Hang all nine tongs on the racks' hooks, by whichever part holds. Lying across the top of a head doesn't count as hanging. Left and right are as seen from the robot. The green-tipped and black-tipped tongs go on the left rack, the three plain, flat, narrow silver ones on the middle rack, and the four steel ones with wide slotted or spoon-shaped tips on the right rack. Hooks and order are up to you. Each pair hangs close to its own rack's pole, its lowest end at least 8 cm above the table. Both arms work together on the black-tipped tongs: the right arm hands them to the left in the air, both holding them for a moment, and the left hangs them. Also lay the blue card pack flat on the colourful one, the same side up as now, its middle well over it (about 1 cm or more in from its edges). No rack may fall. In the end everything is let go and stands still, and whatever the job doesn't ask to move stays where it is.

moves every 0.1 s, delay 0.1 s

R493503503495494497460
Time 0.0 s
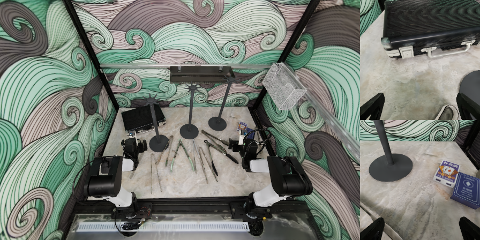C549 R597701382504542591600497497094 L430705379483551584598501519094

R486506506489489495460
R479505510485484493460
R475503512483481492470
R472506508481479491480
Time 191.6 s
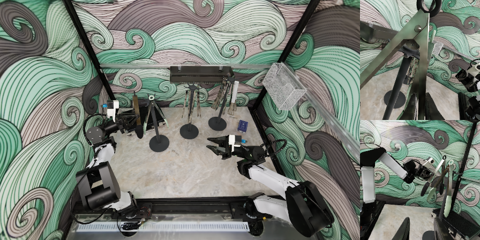C549 R531636337404473509515480597030 L453627369587491549542464417011

L498500504
hold
L501499498
L501499498
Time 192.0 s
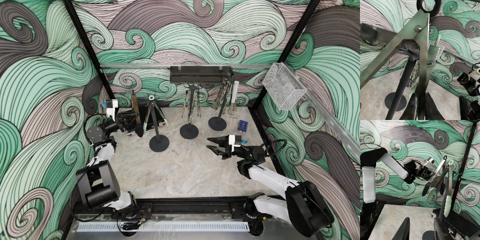C549 R531636337404473509515480597030 L452626371586489550543462418011

L501499498
L501500498
hold
hold
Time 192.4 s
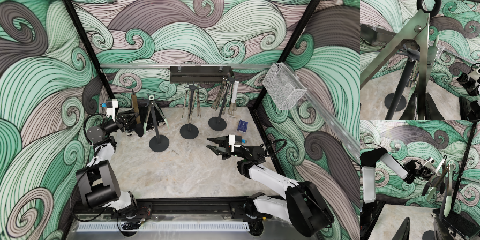C549 R531636337404473509515480597030 L452626371586489550543462418011

hold
hold
L505500502499500503490
L510500504498500504490
L507499502498500504490
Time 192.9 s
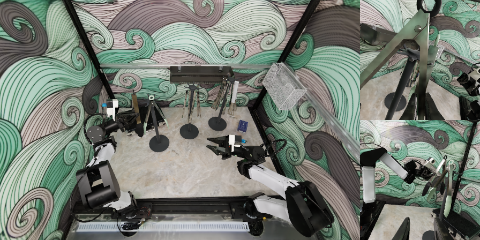C549 R531636337404473509515480597030 L453626371586489550543462418011

L500499501499499503490
L500504504
L506505505
L510504505
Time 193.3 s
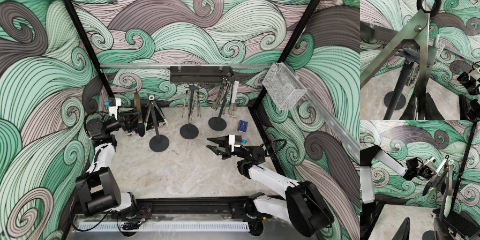C549 R531636337404473509515480597030 L455626372586492550543462419011

L511503504
L509506503
L506509502503498501490
L504510501502499501490
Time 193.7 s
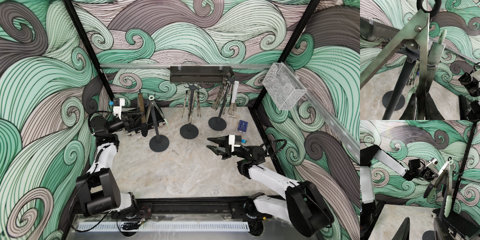C549 R531636337404473509515480597030 L458628373586493550543461419011

L504513500
L503512500
L504513500
L504514501
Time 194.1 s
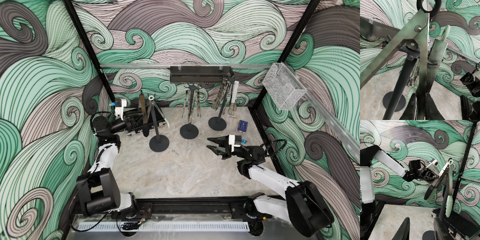C549 R531636337404473509515480597030 L459630374586492550544461419011

L505515501
L504513501
L502512501
L501510501
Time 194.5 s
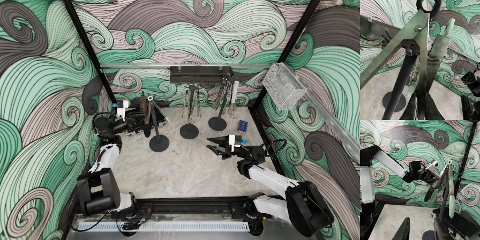C549 R531636337404473509515480597030 L461631374586492550544462419011

L501510501
L501509500
L500509500
L500508500
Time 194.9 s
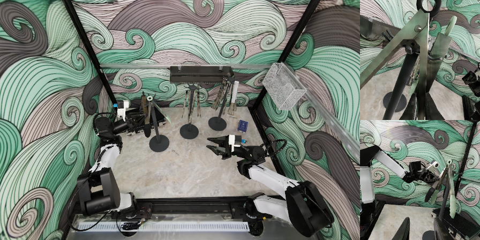C549 R531636337404473509515480597030 L461632374586492551544462419011

L500505500
L500504500
L500503500
L500503500
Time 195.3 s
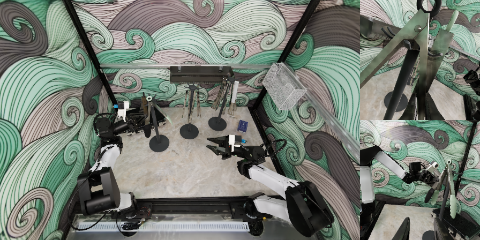C549 R531636337404473509515480597030 L461633374586492551545463418011

L500503500
L500502500
L500502500
L500502500
L500502500
L500502500
L500502500
L500502500
L500502500
L500502500
L500502500
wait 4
L500502500499500500519
L500502500499500500519
L500501499500500500516
L500495498503500501500
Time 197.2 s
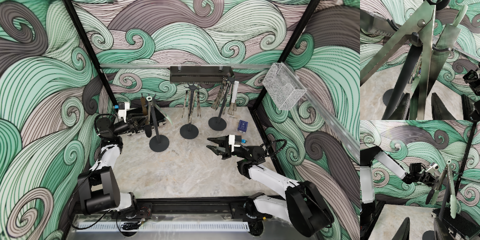C549 R531636337404473509515480597030 L461635375586494551544459420028

L501491498505499501500
L501491498505500501500
L495491495505499501500
L489492493505499501500
L491493493504500501500
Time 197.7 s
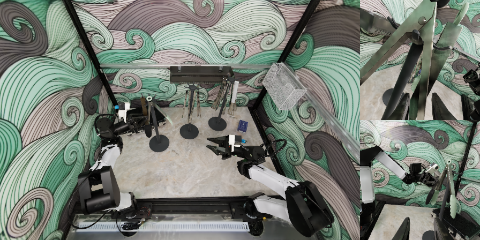C549 R531636337404473509515480597030 L460635374586493550544460420029

L489495492
L491496492
L490498493
L491499494
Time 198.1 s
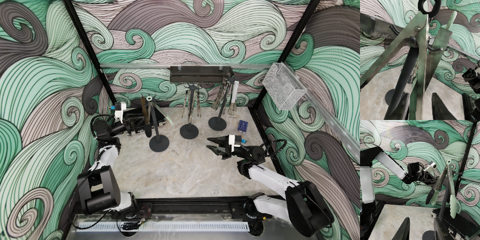C549 R531636337404473509515480597030 L457634373586492550544463419029

L492501494
L491502495
L491503496
L493502498
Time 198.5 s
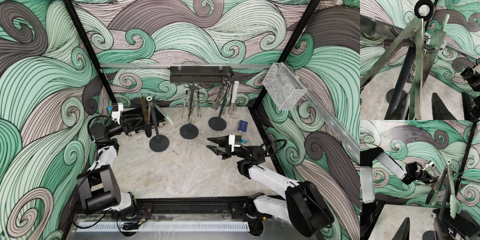C549 R531636337404473509515480597030 L455633371586492550544464418029

L496502499
L498502500
L498502501
L498503501
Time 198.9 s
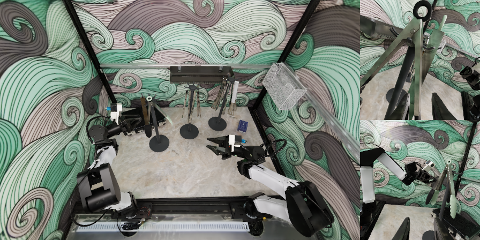C549 R531636337404473509515480597030 L454633370587492549544464418029

L498503501
L498502501
hold
hold
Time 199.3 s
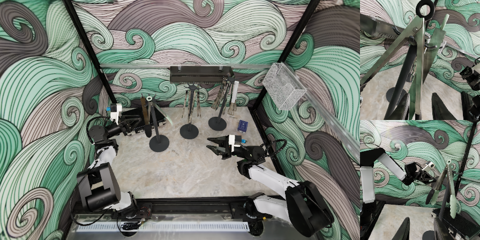C549 R531636337404473509515480597030 L453634370586492550544463418029

hold
hold
hold
hold
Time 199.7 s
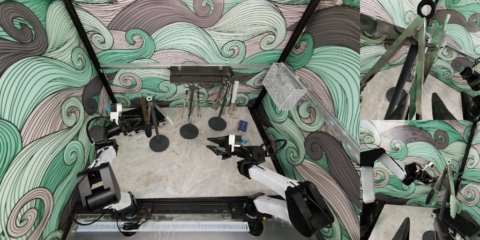C549 R531636337404473509515480597030 L453634370586492550544463418029

hold
hold
hold
hold
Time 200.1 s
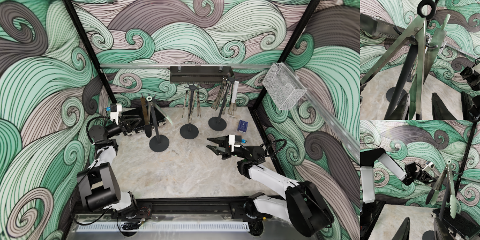C549 R531636337404473509515480597030 L453634370586492550544463418029

hold
hold
hold
hold
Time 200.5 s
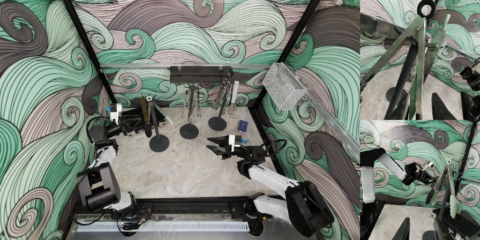C549 R531636337404473509515480597030 L453634370586492550544463418029

done
